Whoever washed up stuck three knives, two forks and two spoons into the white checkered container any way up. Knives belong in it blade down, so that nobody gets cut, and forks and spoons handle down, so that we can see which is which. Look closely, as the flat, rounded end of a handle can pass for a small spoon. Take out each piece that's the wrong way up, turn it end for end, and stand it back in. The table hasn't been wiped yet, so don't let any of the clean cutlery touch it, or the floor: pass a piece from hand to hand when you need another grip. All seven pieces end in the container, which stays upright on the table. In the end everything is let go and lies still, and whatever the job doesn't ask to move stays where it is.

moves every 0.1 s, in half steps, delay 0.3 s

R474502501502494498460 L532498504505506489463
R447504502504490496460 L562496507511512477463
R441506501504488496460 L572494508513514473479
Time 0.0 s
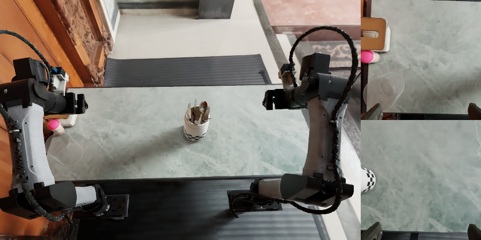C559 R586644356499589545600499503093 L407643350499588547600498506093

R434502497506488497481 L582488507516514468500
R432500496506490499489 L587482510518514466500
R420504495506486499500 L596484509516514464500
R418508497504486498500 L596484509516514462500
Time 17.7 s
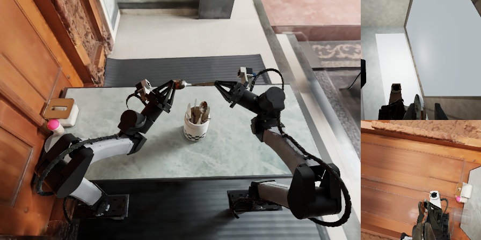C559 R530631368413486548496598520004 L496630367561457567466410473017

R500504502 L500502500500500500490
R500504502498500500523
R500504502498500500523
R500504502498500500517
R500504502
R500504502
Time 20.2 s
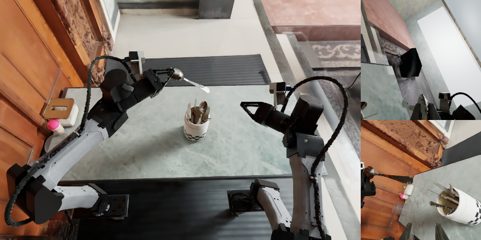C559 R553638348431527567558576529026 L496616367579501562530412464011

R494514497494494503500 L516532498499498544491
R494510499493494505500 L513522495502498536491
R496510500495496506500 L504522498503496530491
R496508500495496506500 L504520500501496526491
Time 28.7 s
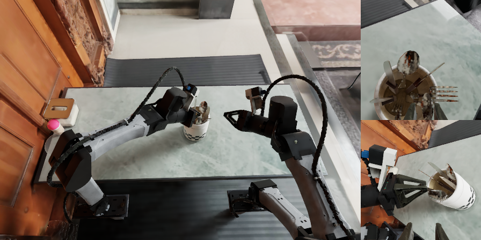C559 R539648345434548558571564529026 L518667360566560546571470436021

R455504539508514461500 L461434488489494458535
R451500539511512455500 L451430484487494454535
R464490534512510465500 L460442483488496460519
R475494529510508465500 L454440481490498463500
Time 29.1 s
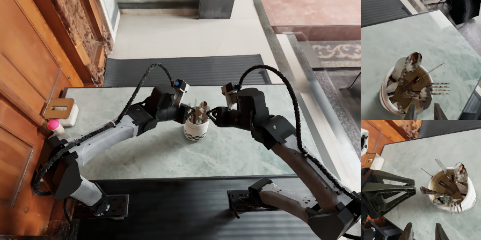C559 R526653350443562555582550529026 L512661360570554546570457443029

R485498524508508463500 L450442478492498465500
R477494522508504461500 L438448475490498467500
R474500517506500460500 L429450472489498473500
R484504514505500458500 L429454468491502477500
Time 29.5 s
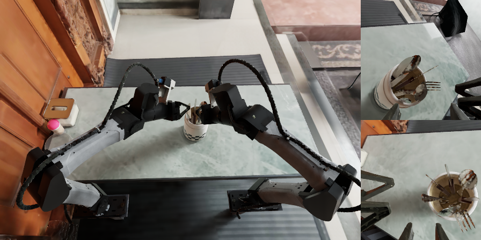C559 R518655354455570555590534529026 L503655359576545547565442451055

R490502513505502460500 L432468464488504483500
R499496510505502470500 L453486467489506489500
R503498506505500472500 L465490468491510493500
R507496505507500473500 L471490471494510495500
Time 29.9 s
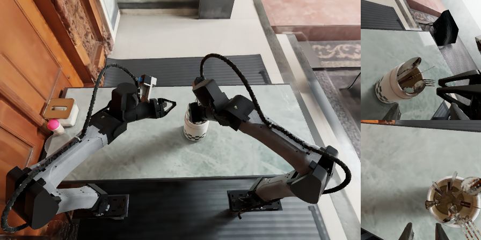C559 R512657356467578554594518530026 L491648357578537550560432457055

R502494504507500475500 L469488474496508496500
R500494504507498477500 L473482473500508496500
R504494504506500479500 L479484475502510498500
R504490504506500481500 L484488478502510498500
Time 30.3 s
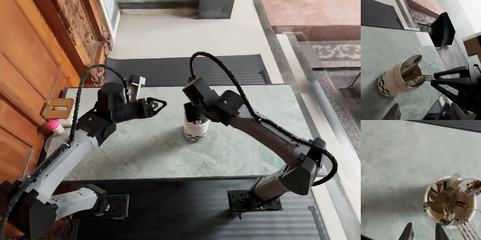C559 R510659357476581553595508531026 L484646355579536549557428460055

R504490504506500483500 L488488481502510498500
R502492504506498479500 L496486485504508498500
R502498504505498472500 L499484492508506499500
R498496504506498481500 L501484492508504499500
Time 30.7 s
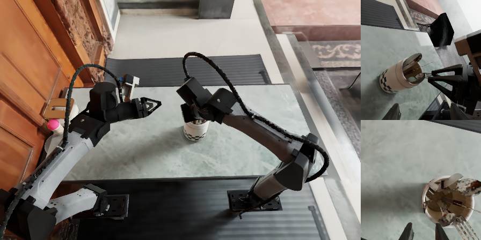C559 R510660357482583552595501531026 L480644354580536548556427461055

R498492504505500493500 L501484492508504499500
R504488504506502497500 L501484492508504499500
R504484504506502499500 L501484492508504499500
R504486504506500499500 L501484492508504499500
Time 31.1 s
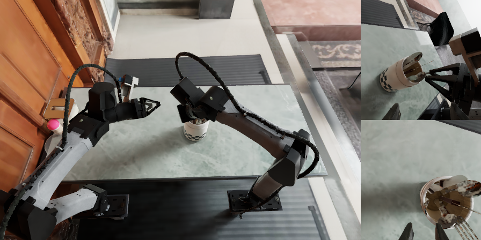C559 R508661358487585551595495532026 L479644354580536548556427461055

R504484504506500497500 L501484492508504499500
R504484504506500499500 L503486494506504499500
R502484502506500499500 L502490496504504498500
R504486502506500499500 L502492496
R502486502506500499500 L502494498
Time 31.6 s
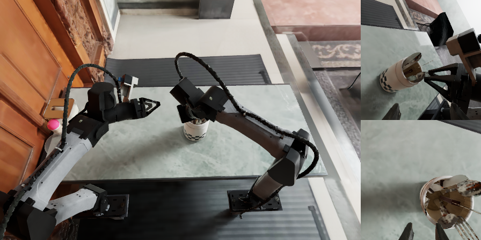C559 R508661358487585551594494532026 L479644353580536548556428460055

R504486502506500499500 L502494498
R502486502506500499500 L502494498
R502486504506500499500 L502494498
R504486502506500499500 L502494498
R504484504506502499500 L502494498
R502486502506500499500 L502494500
R502484502506500499500 L502494500
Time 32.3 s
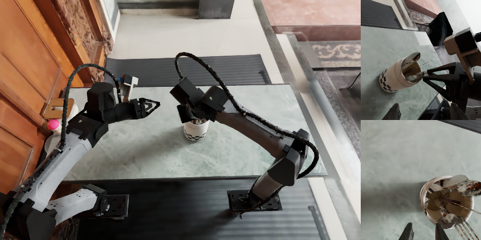C559 R508661358487585551594494532026 L479643353581535548556428459055

R504486502506500499500 L500494502
R504484504506502499500 L500496502
R504486504506500499500 L500494502
R504484502506500499500 L500496502
R507508513510508499500 L500494502
R510532521512514499500 L500496502
R508552521510510501500 L500496502
R502544520510506503500 L500496502
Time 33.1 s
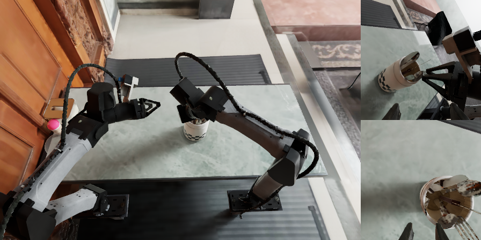C559 R508661358487585551594494532026 L479643353581535547555428458055

R494528521511500507500 L500496502
R490506521511500509500 L500496502
R492502519511500507500 L500496502
R494500517509500505500 L500496502
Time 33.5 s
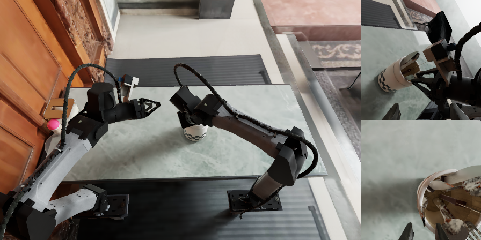C559 R509673358491586550595492530026 L479643353581535547555428458055

R498506514508500503500 L500496502
R499506512508500501500 L500496502
R499504512508500501500 L500496502
R499504512508500499500
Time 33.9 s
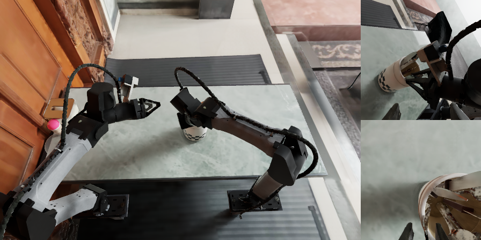C559 R509677360489585551595494530026 L479643353581535547555428458055

R499500512506500499500
R501492508506500499500
R503486506508500497500
R504486504506500497500
